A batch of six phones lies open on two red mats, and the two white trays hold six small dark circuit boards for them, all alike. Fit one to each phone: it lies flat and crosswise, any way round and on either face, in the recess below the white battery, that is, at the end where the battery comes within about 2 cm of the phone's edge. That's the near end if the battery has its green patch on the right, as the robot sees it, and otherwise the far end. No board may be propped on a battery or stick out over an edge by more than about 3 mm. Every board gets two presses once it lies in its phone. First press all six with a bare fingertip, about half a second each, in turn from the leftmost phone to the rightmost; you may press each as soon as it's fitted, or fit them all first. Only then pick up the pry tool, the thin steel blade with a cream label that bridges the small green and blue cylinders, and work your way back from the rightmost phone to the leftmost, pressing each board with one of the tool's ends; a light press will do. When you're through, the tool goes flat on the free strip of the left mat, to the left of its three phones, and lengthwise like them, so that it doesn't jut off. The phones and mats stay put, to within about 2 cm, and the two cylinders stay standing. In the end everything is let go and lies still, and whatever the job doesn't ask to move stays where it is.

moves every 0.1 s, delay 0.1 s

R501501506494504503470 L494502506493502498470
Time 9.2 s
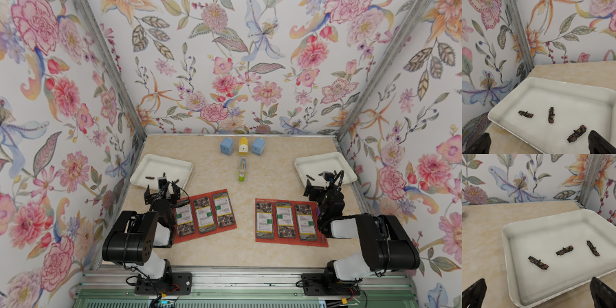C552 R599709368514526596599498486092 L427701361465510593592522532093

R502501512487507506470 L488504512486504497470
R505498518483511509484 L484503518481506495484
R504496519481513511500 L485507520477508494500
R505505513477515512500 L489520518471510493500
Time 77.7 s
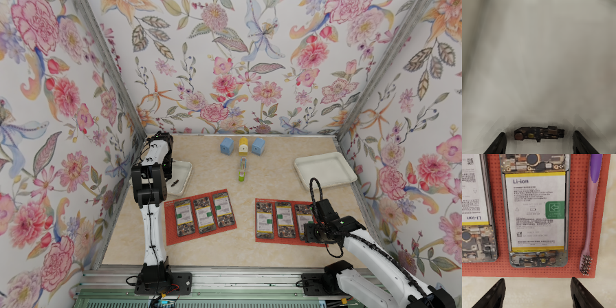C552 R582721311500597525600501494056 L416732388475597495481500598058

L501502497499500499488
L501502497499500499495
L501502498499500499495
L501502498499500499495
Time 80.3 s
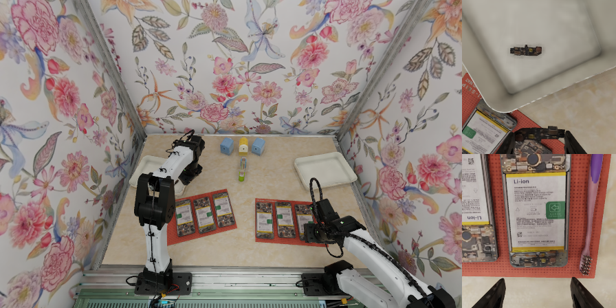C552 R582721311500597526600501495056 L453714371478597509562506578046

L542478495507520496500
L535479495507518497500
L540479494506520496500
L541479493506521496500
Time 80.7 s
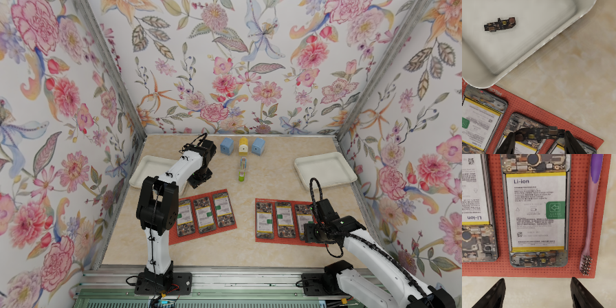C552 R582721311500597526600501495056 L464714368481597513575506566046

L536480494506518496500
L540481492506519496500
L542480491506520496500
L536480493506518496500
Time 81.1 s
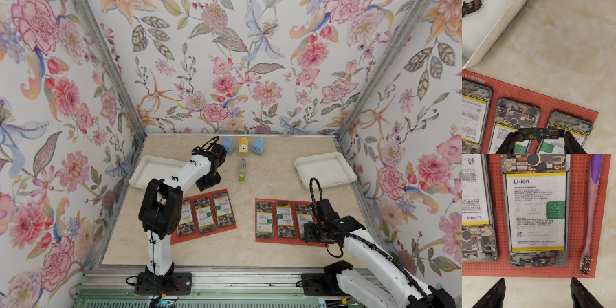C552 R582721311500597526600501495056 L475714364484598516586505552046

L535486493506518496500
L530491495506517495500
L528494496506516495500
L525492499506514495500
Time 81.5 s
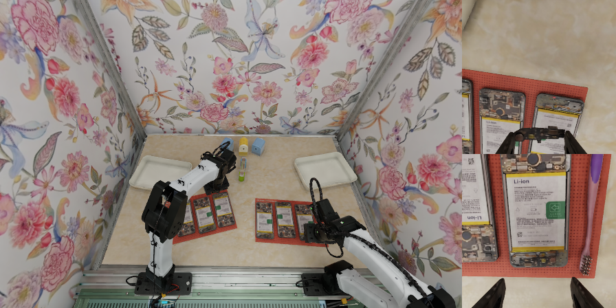C552 R582721311500597526600501495056 L483716360487598517593506537046

L522490503507512495500
L518491505507510495500
L514492505506508495500
L513492505506507495500
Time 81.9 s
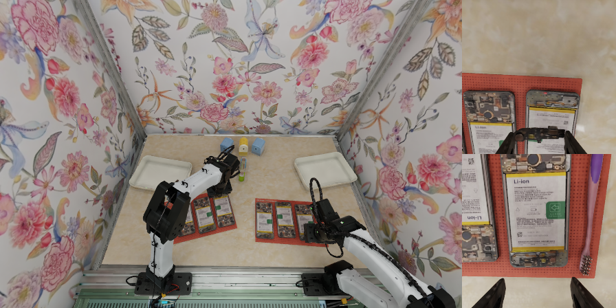C552 R582721311500597526600501495056 L486719358489598519596505528046

L513491505506507495500
L513492505505507495500
L513491505505507495500
L513490505505506495500
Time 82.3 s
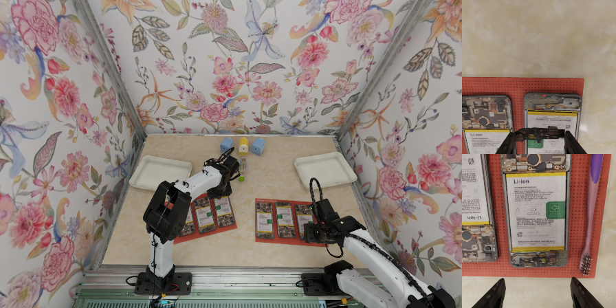C552 R582721311500597526600501495056 L487722358491598519597504525046

L512488505505505496500
L512487505505504496500
L512486504505503496500
L511486504505503496500
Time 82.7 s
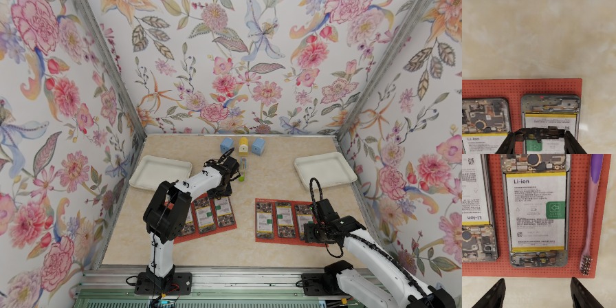C552 R582721311500597526600501495056 L487723359492598520597504523046

L511486503504503496500
L510486503504503496500
L509486504504503496500
L507486504504502497500
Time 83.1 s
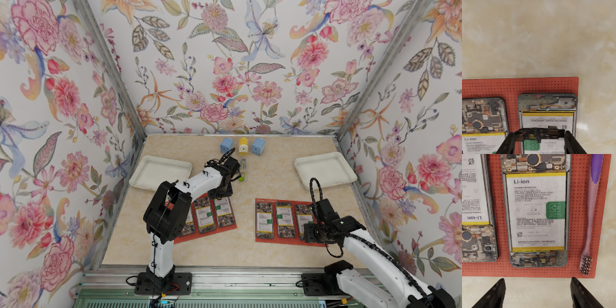C552 R582721311500597526600501495056 L488722358493598521598503522046

L505489504503501498500
L503494503
L502497503
L501498502
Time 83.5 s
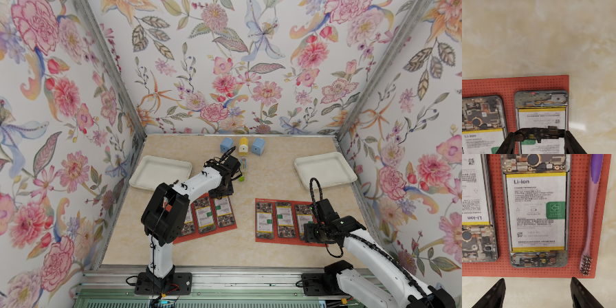C552 R582721311500597526600501495056 L490720359495597523598500520046

L501499502
hold
hold
hold
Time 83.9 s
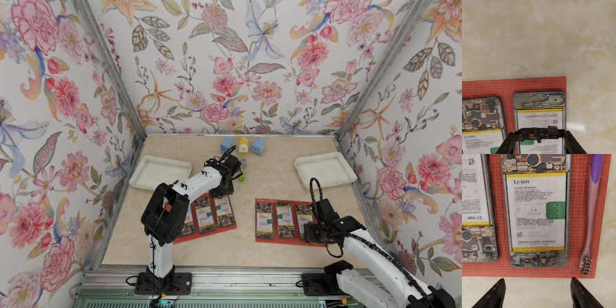C552 R582721311500597526600501495056 L490719359495597524598500520046

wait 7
L498508504
L498516508500499500500
L497522510
L498526509499499501500
L496526508
L495523505
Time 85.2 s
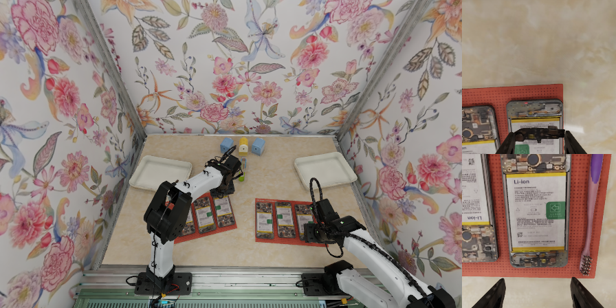C552 R582721311500597526600501495056 L491722362496597525598499520046

L494521503498499501500
L494520501
L494521499498499501500
L494523497497499502500
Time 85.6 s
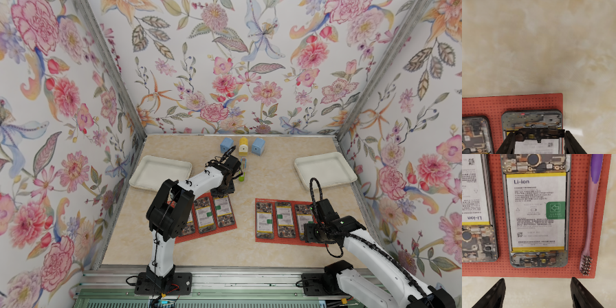C552 R582721311500597526600501495056 L491725364497596526598498521046

L494524496497499502500
L494522496497499502500
L493518496497499502500
L493515496497499502500
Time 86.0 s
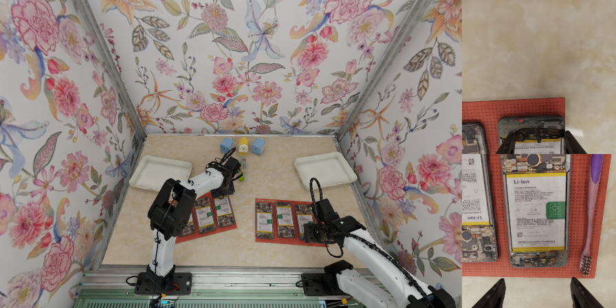C552 R582721311500597526600501495056 L491727364496597526598498521046

L493514496497499502500
L493514496497499502500
L493514496497499502500
L494513496497499502500
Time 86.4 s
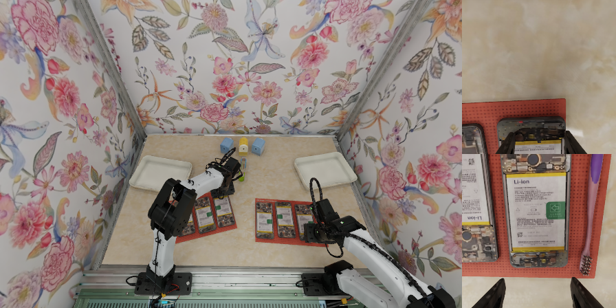C552 R582721311500597526600501495056 L491728364496597526598498521046

L496508497
L498503499
hold
hold
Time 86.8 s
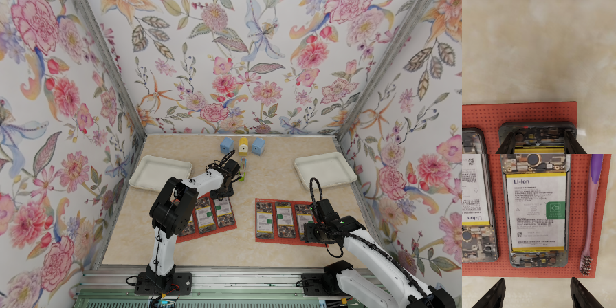C552 R582721311500597526600501495056 L490731363495597523598500522046

L499500499500500500514
L499500499500500500511
L500500499500500500506
hold
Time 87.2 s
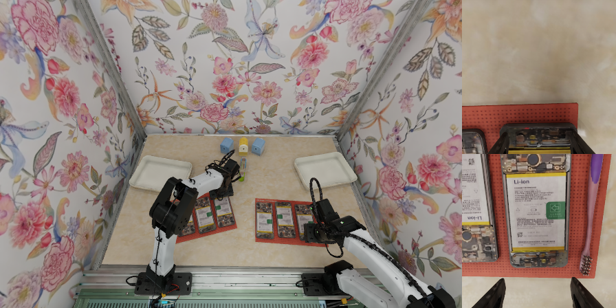C552 R582721311500597526600501495056 L490731364495597524597500522057

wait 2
L500488498500499500506
L500477498500498500506
L492460502500492499500
L484443506501487499500
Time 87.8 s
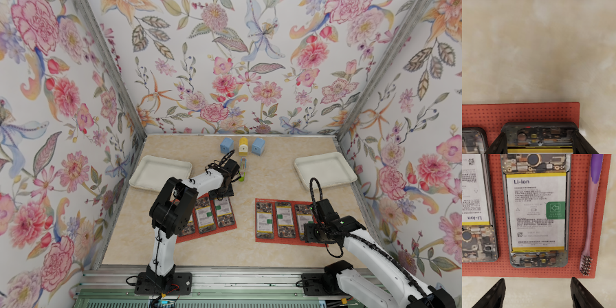C552 R582721311500597526600501495056 L489731363493597522597501523062

L473445513503485498500
L462455514504484498500
L457471510502485500500
L456481510502486500500
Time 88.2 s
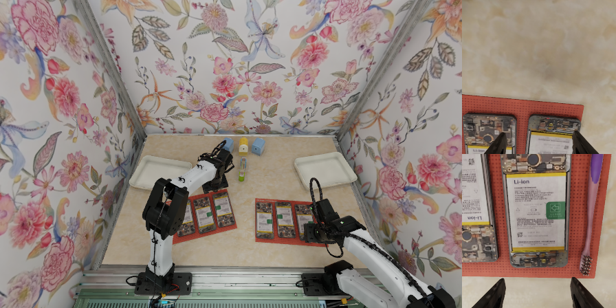C552 R582721311500597526600501495056 L480720367491597521593500536062

L458484511502487500500
L459484512503488500500
L458484512504488500500
L458484512504488500500
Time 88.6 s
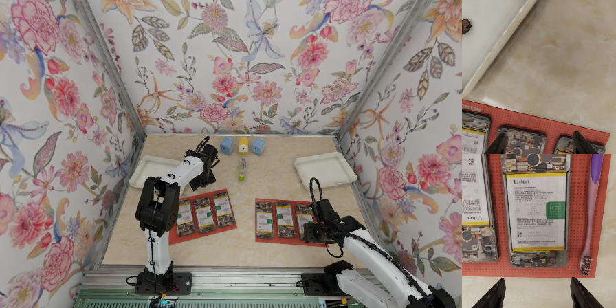C552 R582721311500597526600501495056 L466720370488598518587501550062

L458484512504489500500
L458484513504489500500
L458484515504489500500
L460484516504490500500
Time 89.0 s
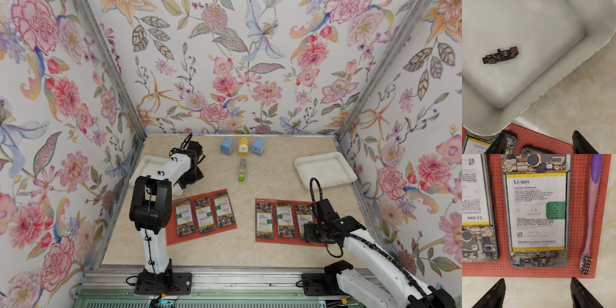C552 R582721311500597526600501495056 L451720373486598516579501562062

L463491517504490501500
L469499515503491501500
L475507513501493501500
L479508513501494501500
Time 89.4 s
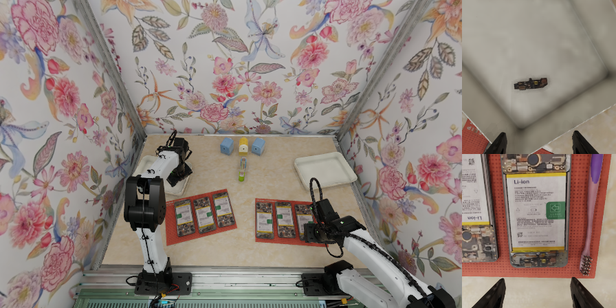C552 R582721311500597526600501495056 L439719375484597516571500570062

L485502513503496501500
L490500513504497501500
L495501512504497501500
L496504511503498501500
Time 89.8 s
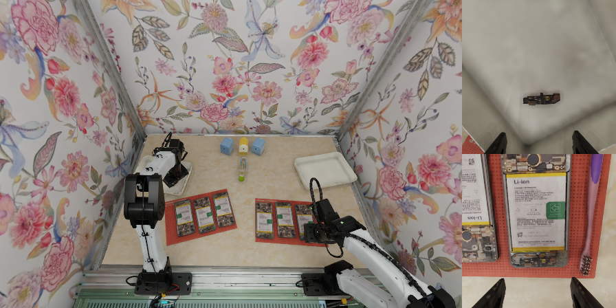C552 R582721311500597526600501495056 L435722376483598514568501573062

L496507508502497501500
L495508507502497501500
L495508505502497501500
L495509504501497501500
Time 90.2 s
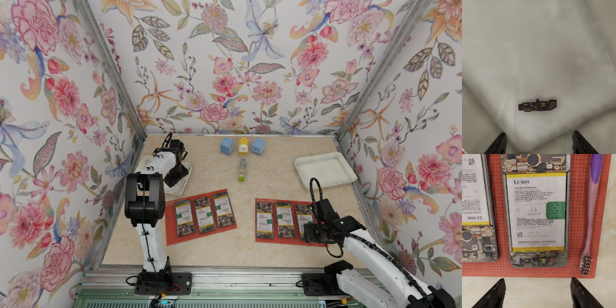C552 R582721311500597526600501495056 L435724377483597515567500574062

L496507504501497501500
L496504504501497501500
L496501504501498501500
L496500504
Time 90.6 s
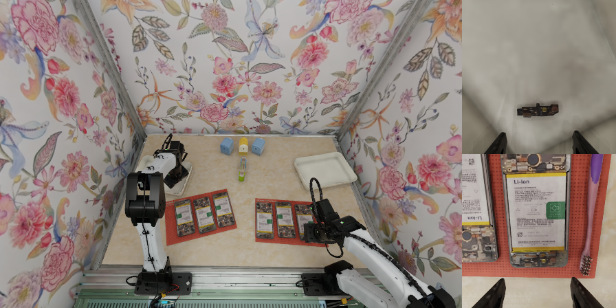C552 R582721311500597526600501495056 L435726378483597515567500575062

L496500503
L496500503
L497500503
L498499503
L499498503
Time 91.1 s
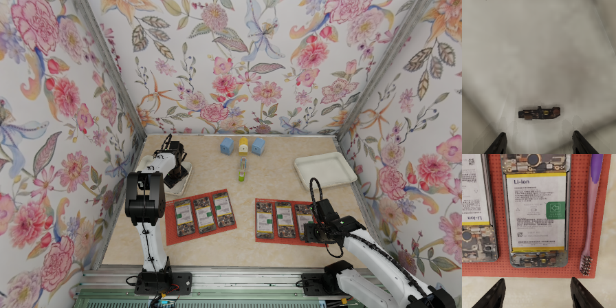C552 R582721311500597526600501495056 L434727378483597515566500575062

L499497503
L500497503
L500497503
L500498502
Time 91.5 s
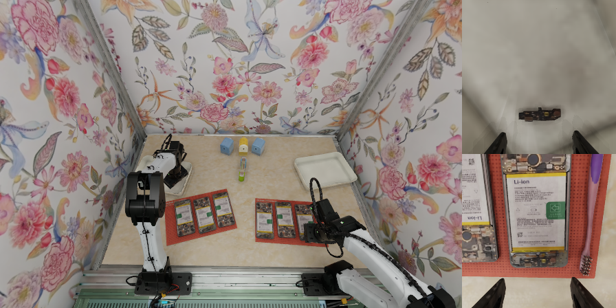C552 R582721311500597526600501495056 L433727378482597515566500576062

hold
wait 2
L498504502500499500500
L496508502500498500500
L495511503
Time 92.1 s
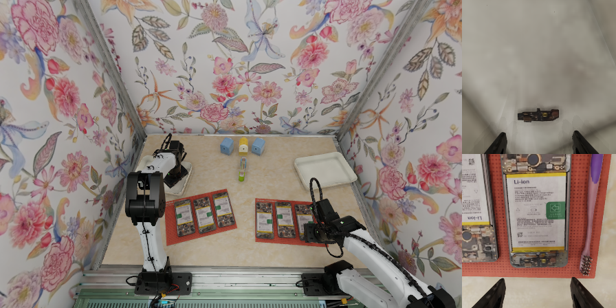C552 R582721311500597526600501495056 L433727379482597516565500576062

L495511502500497500500
L497510501
L498510501
L499511500
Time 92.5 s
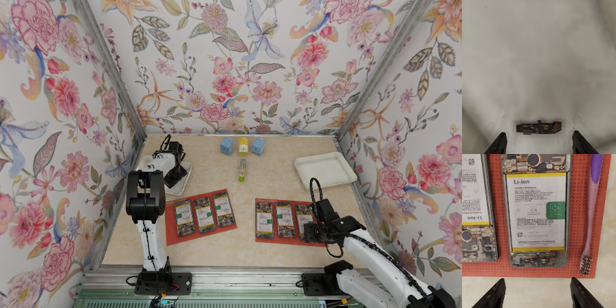C552 R582721311500597526600501495056 L432729380482597516564499577062

L499511498
L499510496
L500508495
L500508494
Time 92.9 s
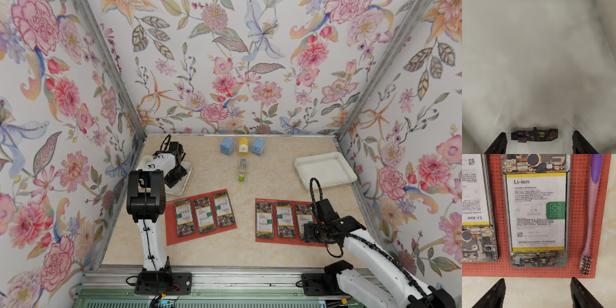C552 R582721311500597526600501495056 L432730381482597517563498577062

L500508493
L500507493
L500507493
L500506493
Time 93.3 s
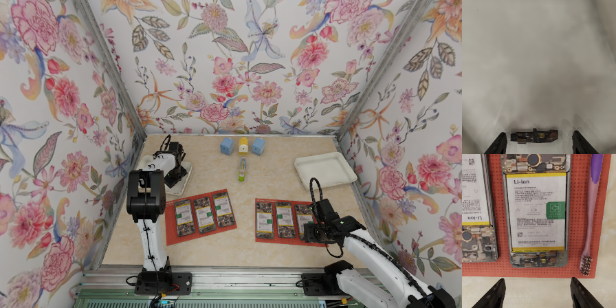C552 R582721311500597526600501495056 L432731381482597517563498578062

L500504495
L500502498
L500502498
L500502498
L500502498
L500502498
L500502498
L500502498499499500478
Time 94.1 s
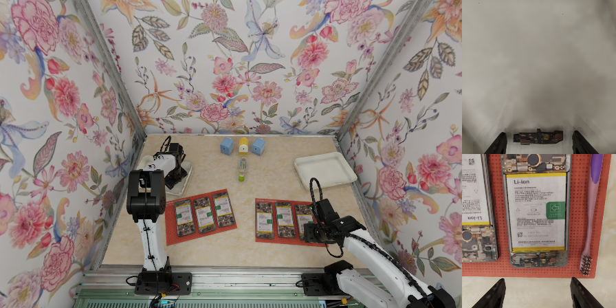C552 R582721311500597526600501495056 L432732380481597516563499578062

L500502498499499500478
L501501498499500500488
L501501499500500500495
L501501500500500500495
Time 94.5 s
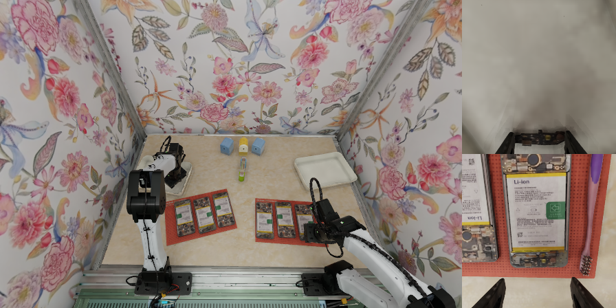C552 R582721311500597526600501495056 L431732380481597516563499578046

L501501499500500500495
L501491499499500500505
L501481499
L501462500500507500500
L502443501501514500500
L506430496503521499500
L511421489505524499500
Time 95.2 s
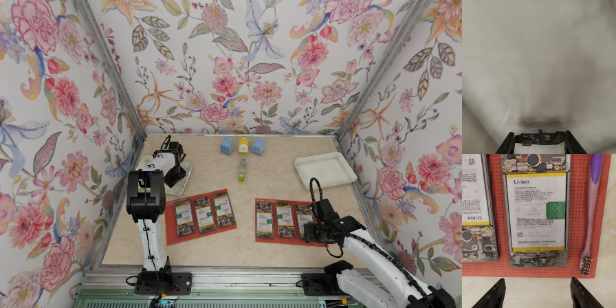C552 R582721311500597526600501495056 L431728378481597512567504574046

L518434477505525498500
L523453468504524498500
L523473465502521499500
L527483464501521499500
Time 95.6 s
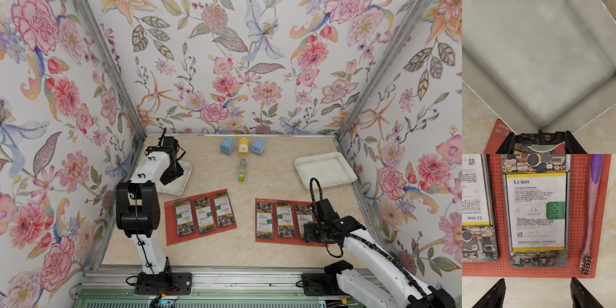C552 R582721311500597526600501495056 L434713371485597518580501560046

L527484468503521498500
L525482472505519498500
L522486479507519497500
L520491485508517497500
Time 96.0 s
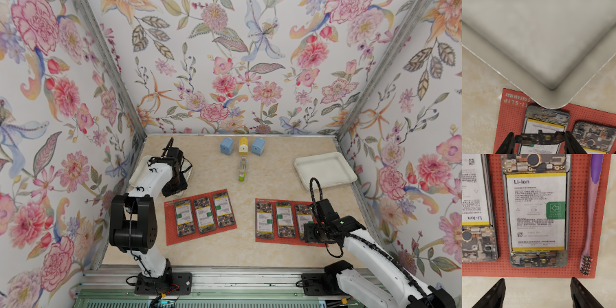C552 R582721311500597526600501495056 L441714356488598515589504545046

L518496489507516497500
L517495493508514498500
L514491501509511498500
L511490506509509498500
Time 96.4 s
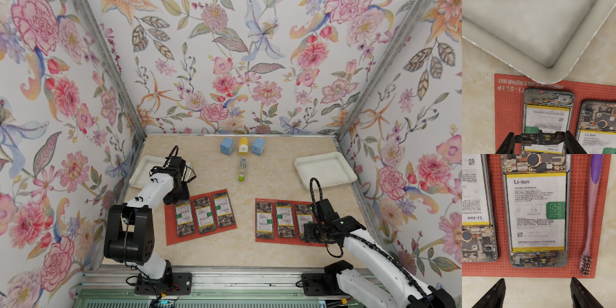C552 R582721311500597526600501495056 L444717349490598515594504533046

L509491510509507497500
L508493509508506497500
L508494508507506497500
L508493509507506497500
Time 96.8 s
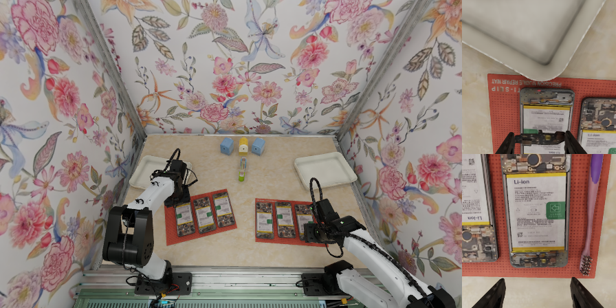C552 R582721311500597526600501495056 L445720348491598517596503529046

L508493509507506497500
L508494509507506498500
L507492509507505498500
L507489509507504498500
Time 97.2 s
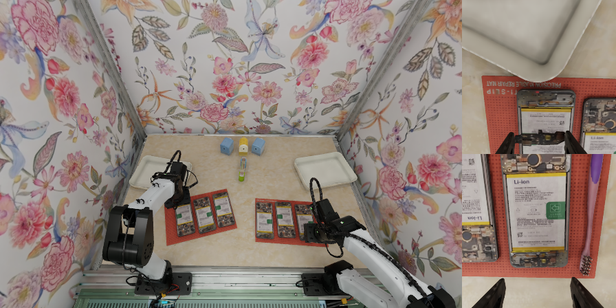C552 R582721311500597526600501495056 L445722348492598518596503527046

L507487510507504498500
L507487509506503498500
L507487508506503498500
L507487508506503498500
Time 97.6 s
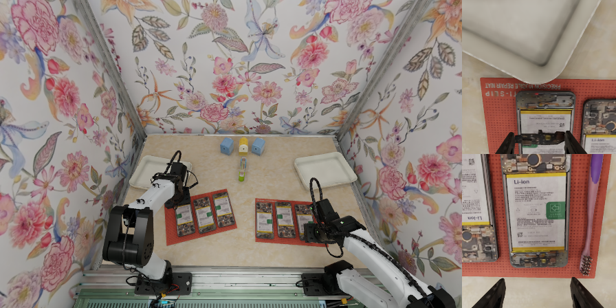C552 R582721311500597526600501495056 L445722348492598519596502526046

L506487508505503498500
L504489507505502498500
L502493505503501499500
L501495504
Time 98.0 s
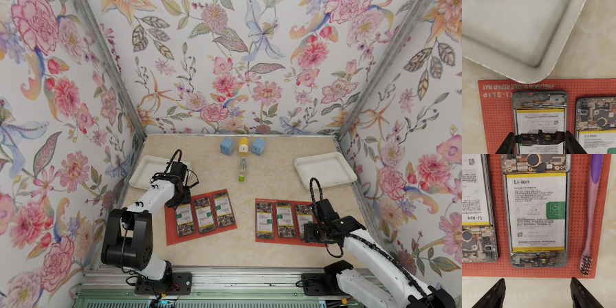C552 R582721311500597526600501495056 L447720349494597522597500524046

L501496504
L501497503
L500498502
hold
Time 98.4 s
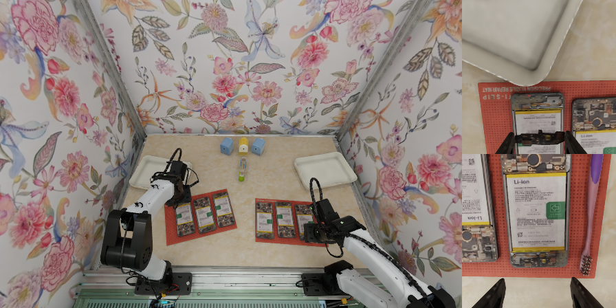C552 R582721311500597526600501495056 L447719350495597524597499524046

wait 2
L498507504
L496515507500499500500
L495521509499498500500
L496526508
L495527504497498500500
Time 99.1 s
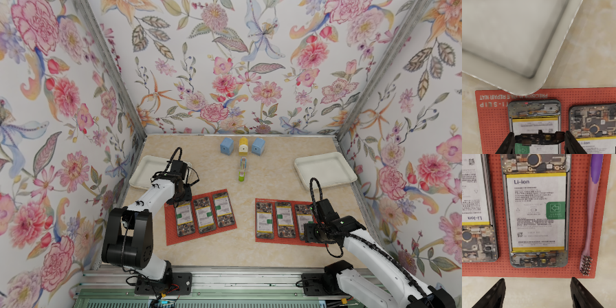C552 R582721311500597526600501495056 L447720353495596526597498524046

L495524501497498500500
L495523499497498500500
L496524496496498500500
L496524495496499500500
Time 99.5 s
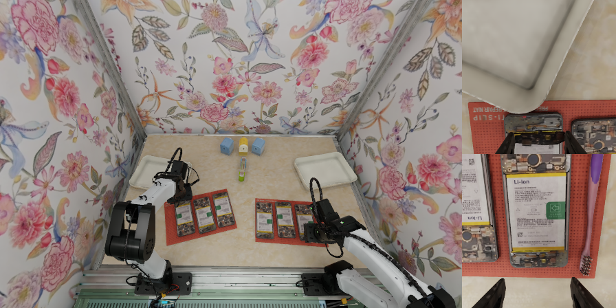C552 R582721311500597526600501495056 L447724355495596527597498524046

L496523493496499500500
L496523493496499500500
L496522493496499500500
L497519493495499501500
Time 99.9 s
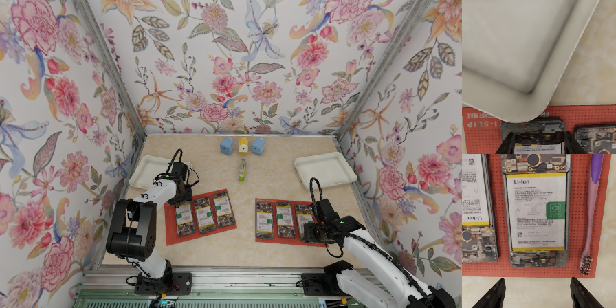C552 R582721311500597526600501495056 L447726356495596528597498525046

L497517492495499501500
L497515492495499501500
L497514492496499501500
L496514492496499501500
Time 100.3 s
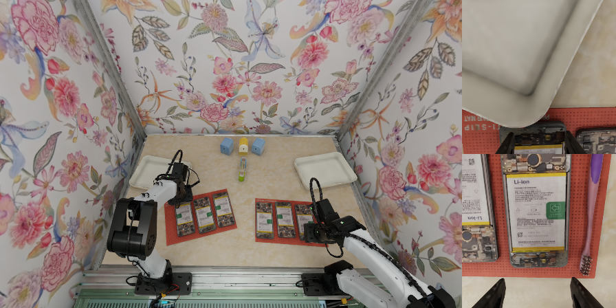C552 R582721311500597526600501495056 L447728356495596527597498525046

L497513492496499501500
L497508495497499500500
L497503498
L498500500
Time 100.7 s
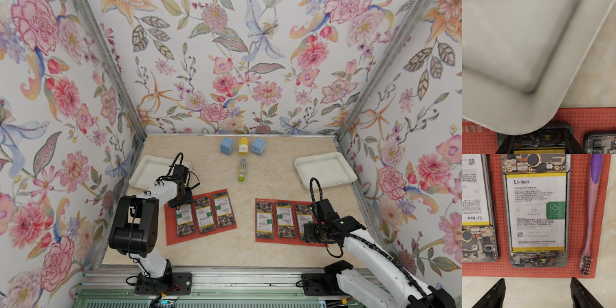C552 R582721311500597526600501495056 L446731354495597524597499525046

hold
hold
hold
L500500499500500500514
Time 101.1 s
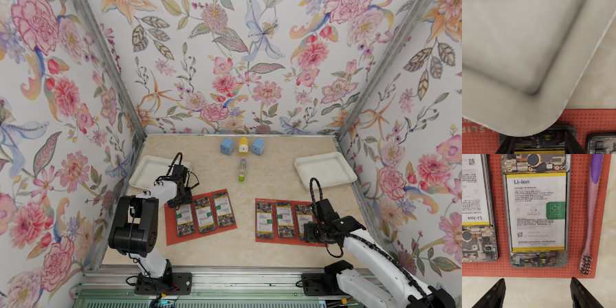C552 R582721311500597526600501495056 L446731354495597524597499526046

L500500499500500500511
L500500499500500500506
hold
hold
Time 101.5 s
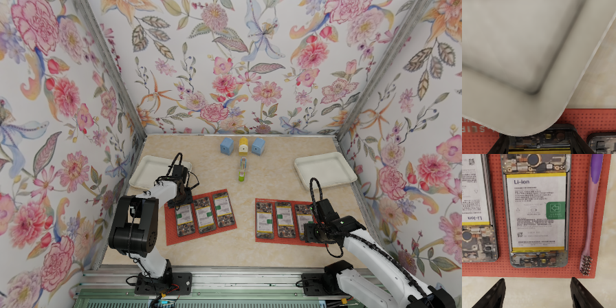C552 R582721311500597526600501495056 L446731354495597523597499526057

hold
L501493500
L501487500
L500480500
L500473502
L501471504
L501473505502500500500
L500481503500500500500
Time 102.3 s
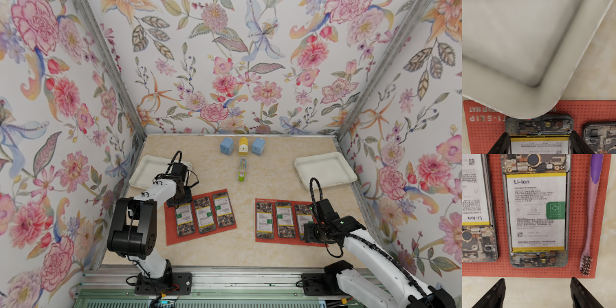C552 R582721311500597526600501495056 L446727353494597522597500526057

L500486503
L500492503499500499460
L500497503499500499460
L500499504499500499463
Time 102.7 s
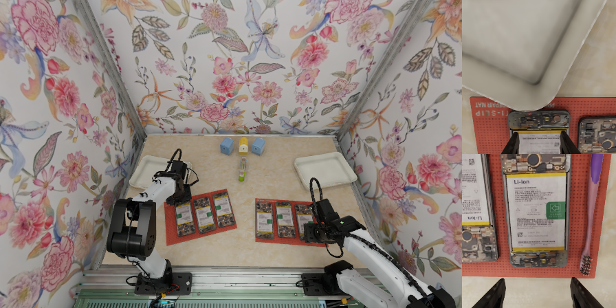C552 R582721311500597526600501495056 L446725353494598521597500526028

L501502504499500499482
L501504504
L501502504
L501503505499501499500
